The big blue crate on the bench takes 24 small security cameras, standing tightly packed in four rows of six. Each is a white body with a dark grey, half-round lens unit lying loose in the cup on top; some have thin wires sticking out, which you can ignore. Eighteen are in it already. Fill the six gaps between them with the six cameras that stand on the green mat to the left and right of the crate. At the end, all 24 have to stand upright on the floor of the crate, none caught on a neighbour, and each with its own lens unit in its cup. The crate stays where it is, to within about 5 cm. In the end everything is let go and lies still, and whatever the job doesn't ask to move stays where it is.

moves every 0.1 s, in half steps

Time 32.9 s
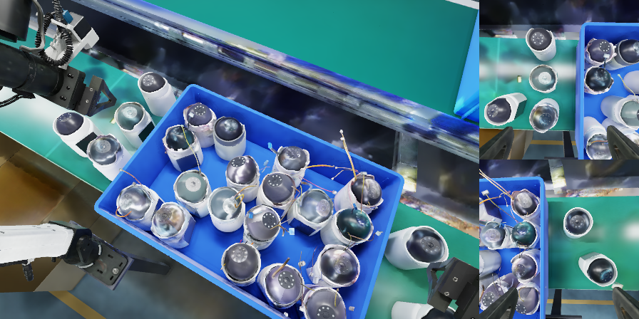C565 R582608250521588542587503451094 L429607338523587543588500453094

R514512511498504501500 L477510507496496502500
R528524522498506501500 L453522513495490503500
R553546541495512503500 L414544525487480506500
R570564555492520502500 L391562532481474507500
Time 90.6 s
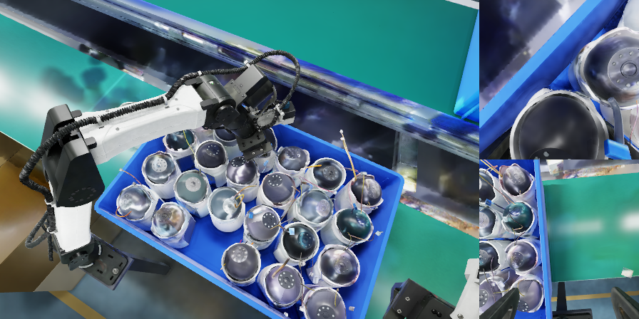C565 R572620243526589538583500444091 L516653335545588511525500403085

L496522506
L496524506
L496524506
L496524506
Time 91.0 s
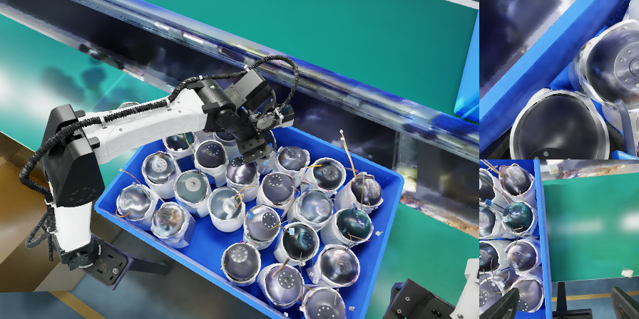C565 R572620243526589538583500444091 L516656335545588511525500403085

L498524505
L496526506500496504490
L496528506
L496534506
L496540506
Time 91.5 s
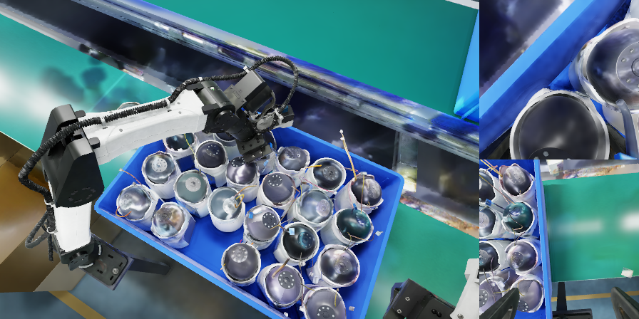C565 R572620243526589538583500444091 L516656335546588511525499403085

L500500500500500500490
hold
hold
hold
L500502500500500500514
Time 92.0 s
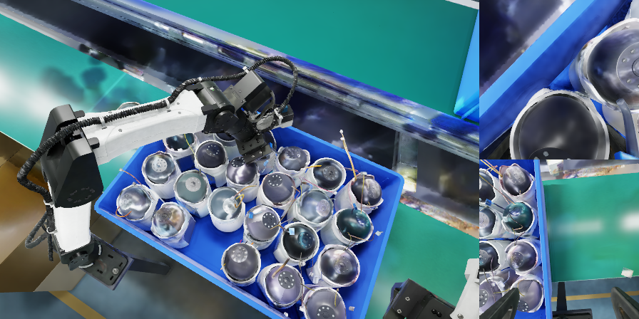C565 R572620243526589538583500444091 L516656335546588512526499403085

L500502500500500500508
L500502500500500500507
L494506496
L491508495
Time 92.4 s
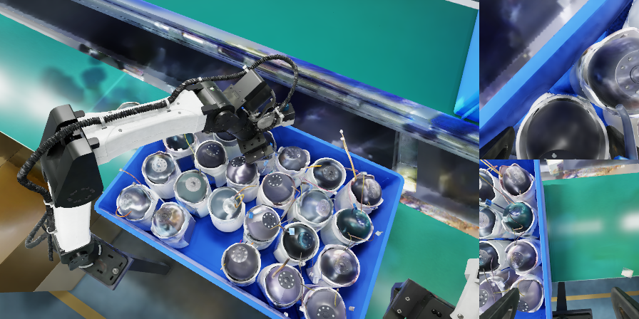C565 R572620243526589538583500444091 L517656335548587513526500403092

L491508495498500505500
L491478495
L491448495
L470402501498492505500
L448372507496486506500
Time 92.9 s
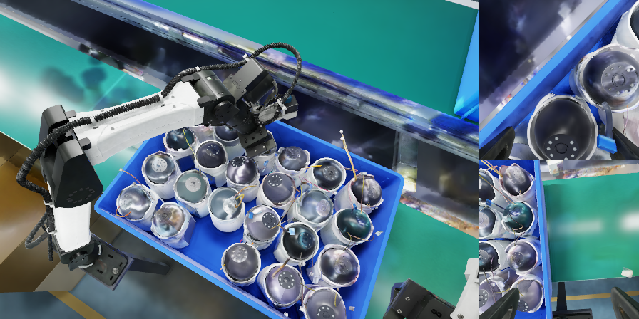C565 R572620243526589538583500444091 L518649336549586513526500403092

L386400516494470512500
L340434527492456515500
L297484543487442519500
L289518554486434522500
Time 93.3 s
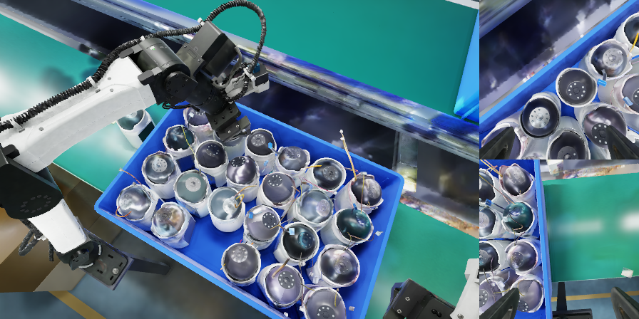C565 R572620243526589538583500444091 L497629339547586521541500409092

L297536552484430523500
L306538548483430521500
L307532545484430518500
L303526542486430518500
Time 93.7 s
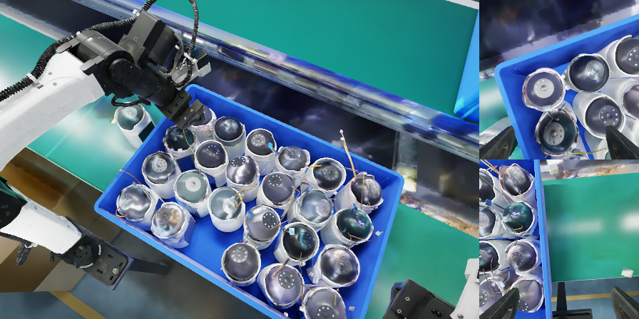C565 R572620243526589538583500444091 L468631347535589530569498427092

L304524540485432516500
L307526536484436514500
L323536529484444514500
L341544520482452513500
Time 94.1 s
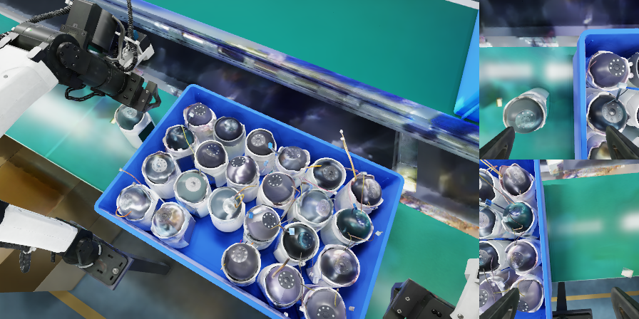C565 R572620243526589538583500444091 L443630354524590537586498450092

L378556509484466512500
L404564503485476510500
L439566502488486508500
L463556511498492505500
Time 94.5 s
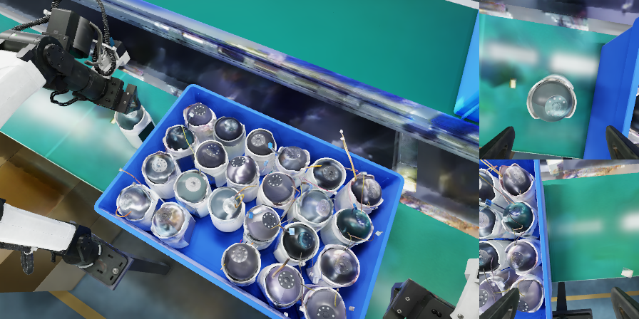C565 R572620243526589538583500444091 L428637356515593533593497464092

L483548519504496505500
L487548524508498503500
L486534522506496504500
L486522518504496503500
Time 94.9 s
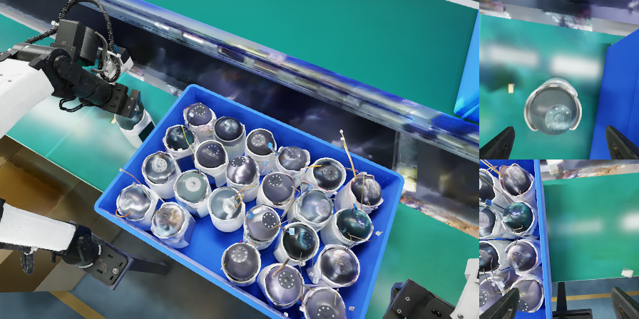C565 R572620243526589538583500444091 L428643358516592536593498464092

L484512512
L484514508
L482516504498496505500
L482516504498496505500
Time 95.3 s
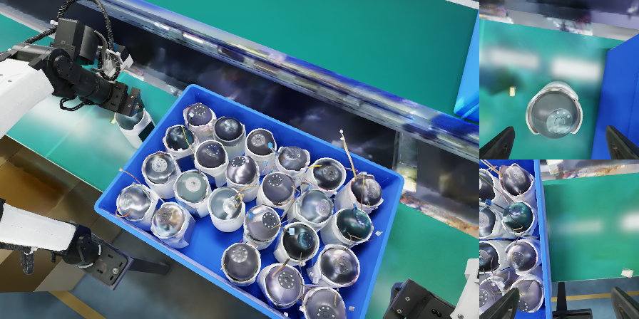C565 R572620243526589538583500444091 L428643359516591537593498464092

L483516501497496504500
L487516500497496504500
L493514499
L496508500
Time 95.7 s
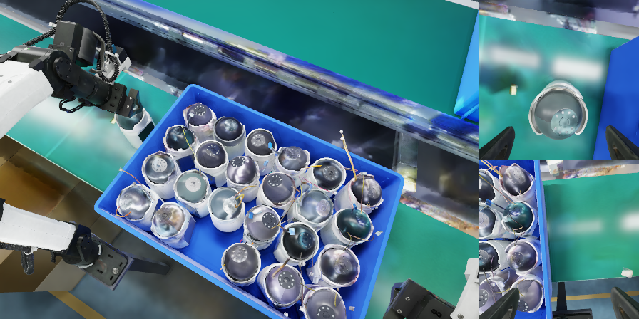C565 R572620243526589538583500444091 L426644359515592537594499465092

L498506501
L500504500
L500504500
L502504499
L502504499
L502504499
L502504499
L502504499
L502504499
L502504499
hold
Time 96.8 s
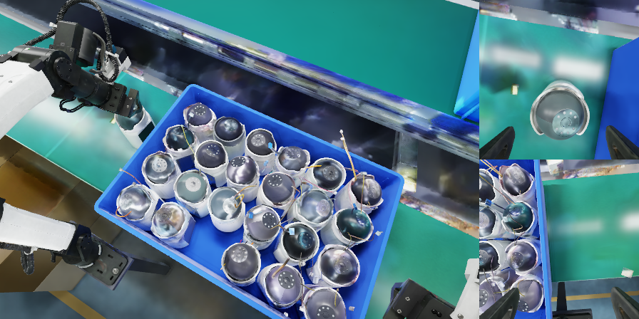C565 R572620243526589538583500444091 L426644359514592537594499465092

hold
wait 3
L499506503
L500512504
L501516506502500499500
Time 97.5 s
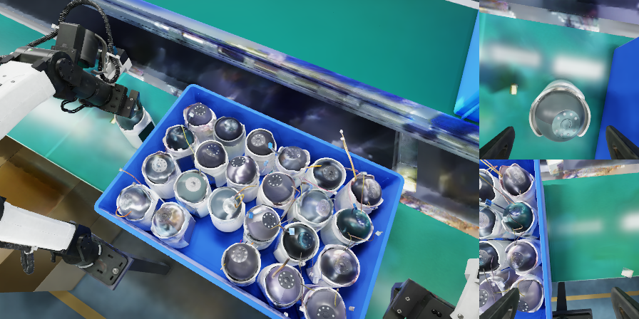C565 R572620243526589538583500444091 L426646359514592536594499465092

L502516508
L502514508
L502512508506500499500
L501512506506500499500
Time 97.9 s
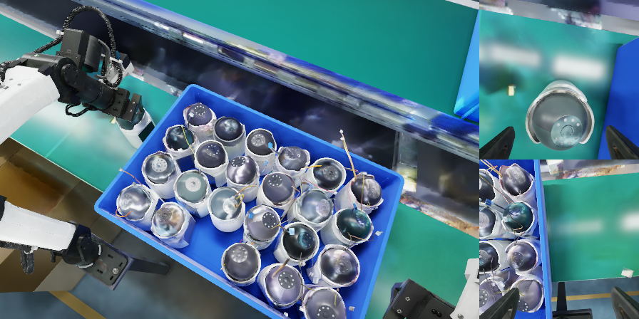C565 R572620243526589538583500444091 L426649359514592536594499465092

L501512506
L500508509506500499500
L502506510506500499500
L502508508506500499500
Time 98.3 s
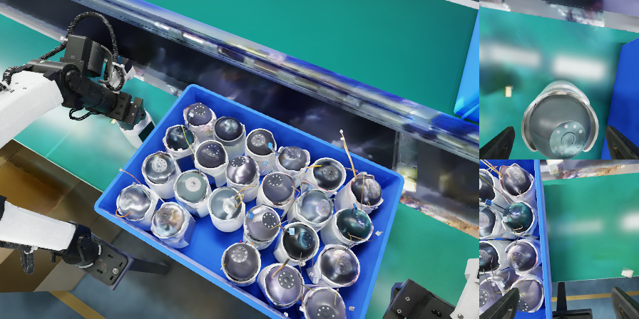C565 R572620243526589538583500444091 L426652359514592537594499465092

L501504506
L500506504
L500504504
L499508503
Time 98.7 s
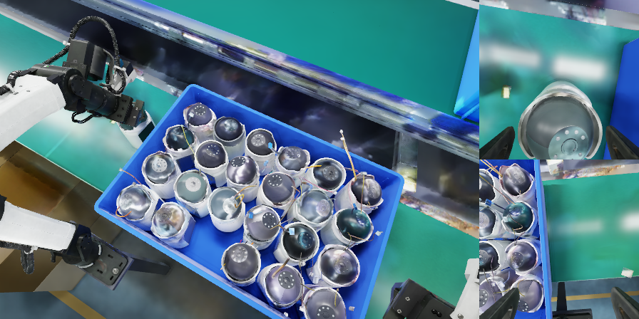C565 R572620243526589538583500444091 L426655359514592537594499465092

L500508500
L501508502
L499506503
L499504503504500498500
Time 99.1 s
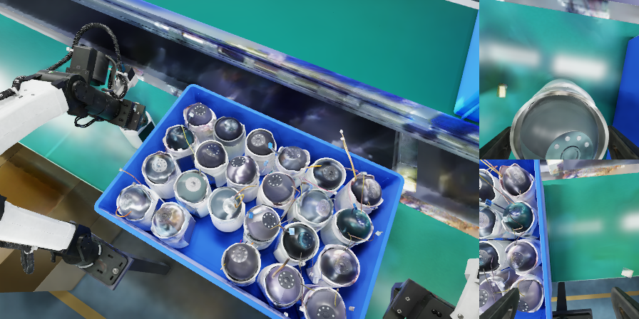C565 R572620243526589538583500444091 L426658358514592536594499465092

L500500504
L501496506
L498494505
L498496505
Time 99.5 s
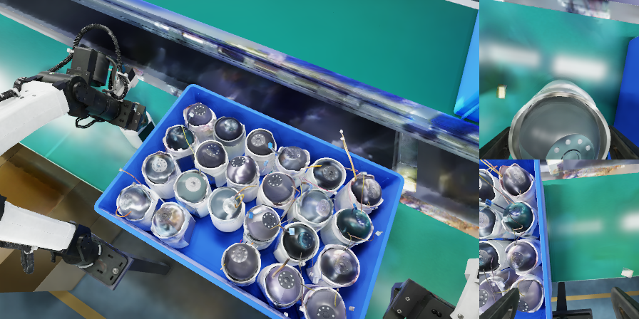C565 R572620243526589538583500444091 L426658358514592537594499465092

L499496503
L499496503
L499496503
L498496501
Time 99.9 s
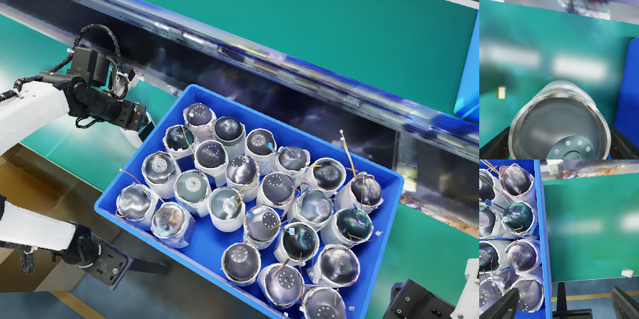C565 R572620243526589538583500444091 L426658358514592537594500466092

L498496501
L498496501
L498496501
L498496501
L498496501
L500496500
L500496500
L500496500
L500496500
L500496500
hold
L500496500
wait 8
L500500500500502500474
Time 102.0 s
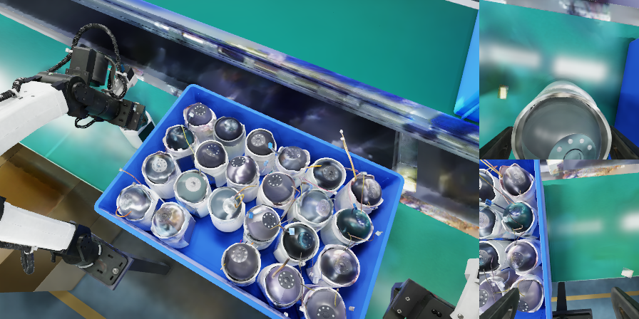C565 R572620243526589538583500444091 L425658358514591538594500466087

L500500500500502500474
L500500500500502500485
L500500500500500500485
L500500500500500500485
L500470496
L498442490
L498388486500502500490
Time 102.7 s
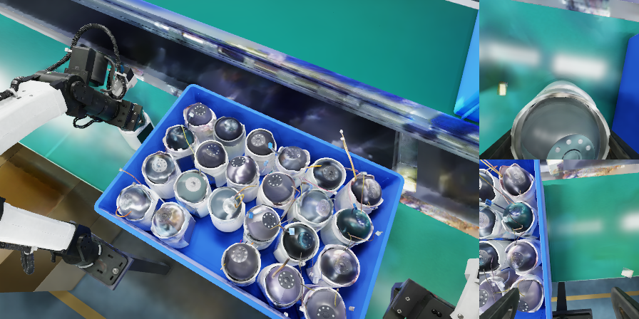C565 R572620243526589538583500444091 L425658357514592536594499466082

L500336491505504497490
L508298494510506493490
L515294480507506492490
L535322439498508490490
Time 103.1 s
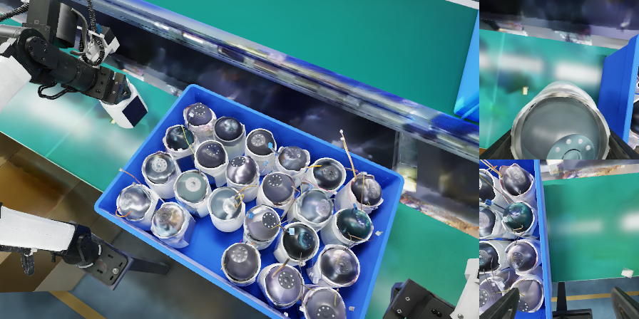C565 R572620243526589538583500444091 L425626359516589543593501464082

L554350408491510491490
L578408366484512490490
L596444339486510489490
L593472323488506488490
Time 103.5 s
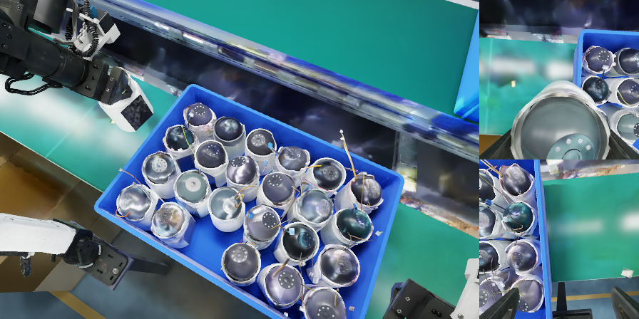C565 R572620243526589538583500444091 L438610340524589539589496454082

L586484326493500490490
L579496339493494490490
L578502352494490492490
L576504362497484493490
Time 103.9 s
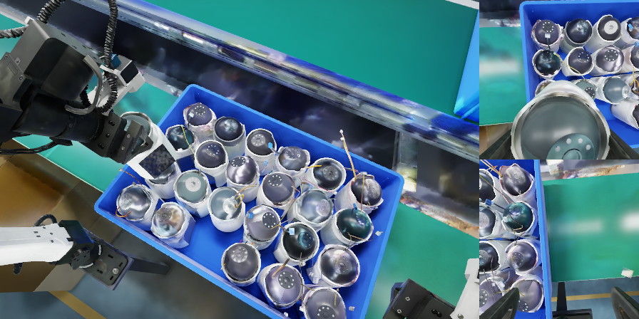C565 R572620243526589538583500444091 L454608311532589533582491444082

L578502366498480492490
L572498371502478490490
L569498379503474488490
L565498398505472487490
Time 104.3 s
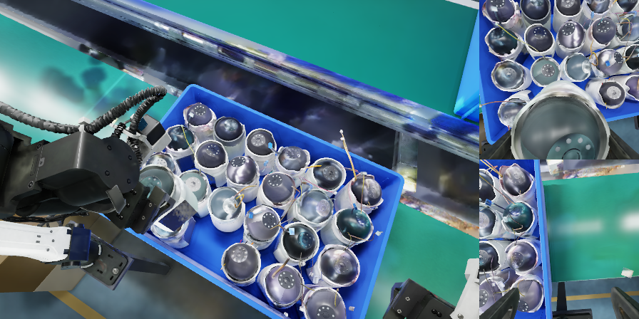C565 R572620243526589538583500444091 L466610285535589529579488440082

L563494413506472484490
L554496441507472486490
L546500461506474490490
L536510487508476498490
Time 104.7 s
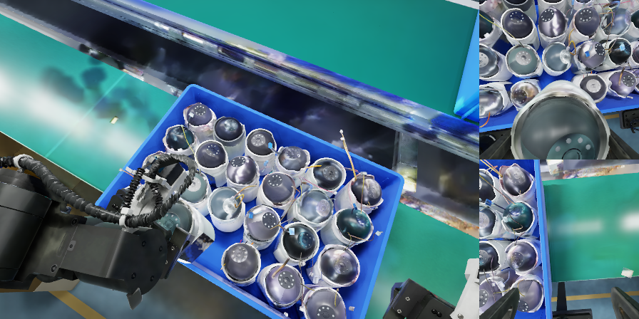C565 R572620243526589538583500444091 L472612273536589530581486444082

L530516499508482503490
L525520506508488507490
L524522509509492509490
L520516508508492507490
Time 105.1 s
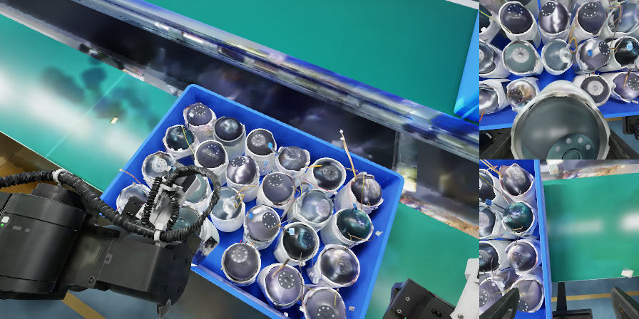C565 R572620243526589538583500444091 L476616272530590532584491447082

L516508506506494504490
L512502507507494501490
L510498506506494499490
L510498506506494499490
L510498506506494499490
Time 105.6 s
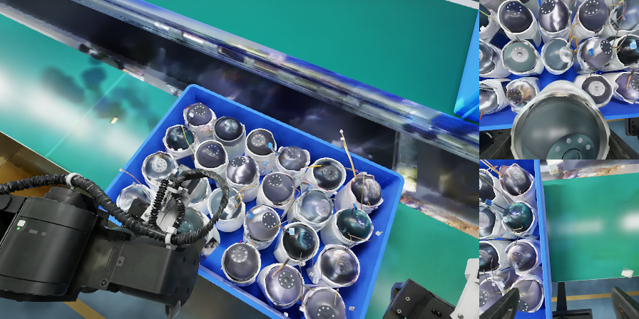C565 R572620243526589538583500444091 L476617272528590532585492447082

L508498507506494499490
L508494507505496497490
L503492505505498497490
L502492504
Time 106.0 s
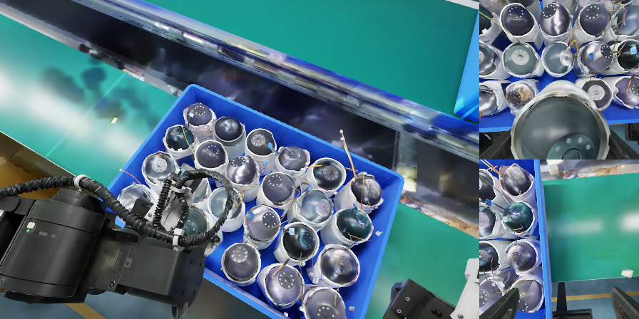C565 R572620243526589538583500444091 L478617272528590535586493449082

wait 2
L497502499
L497502499
hold
L500508500
L502514499
L504520498499500503490
L502520499
L502520499
L501518497
L503518496
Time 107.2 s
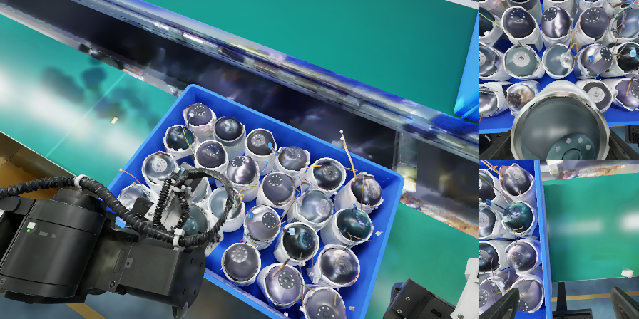C565 R572620243526589538583500444091 L478617273528589536586493449082

L503518496
L501518497
L503514496
L505514497
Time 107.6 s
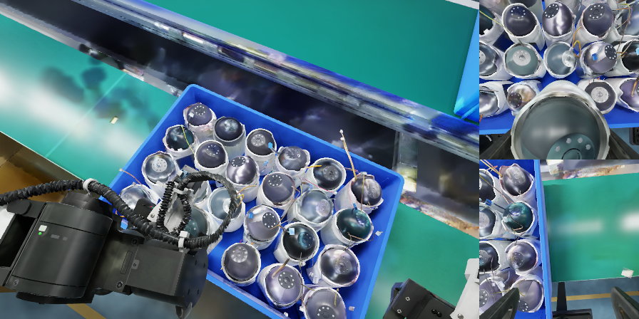C565 R572620243526589538583500444091 L477619273526590536586495449082

L505514497
L503518496498500501490
L501516497
L503514496498500501490
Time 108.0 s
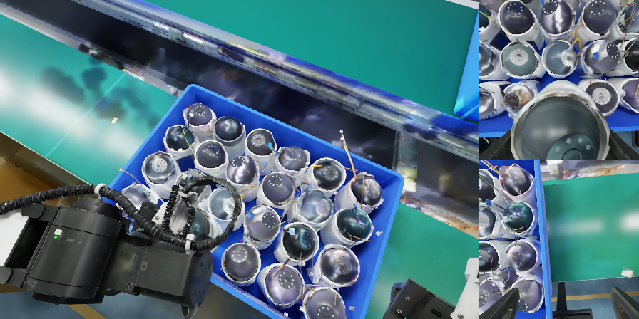C565 R572620243526589538583500444091 L478622273526590536586496449082

L501516497
L500516496
L500518496496500502490
L500516496
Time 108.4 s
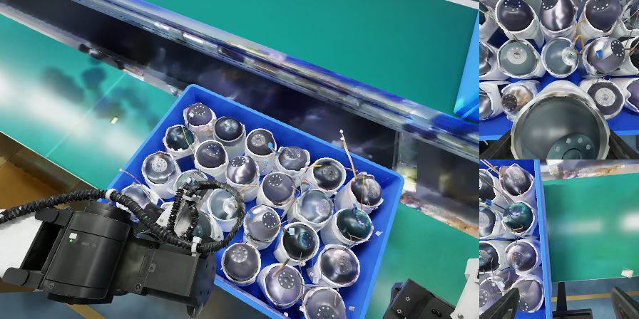C565 R572620243526589538583500444091 L478625273524590536586497449082

L501514497496500502490
L500516496
L500518496
L500520496
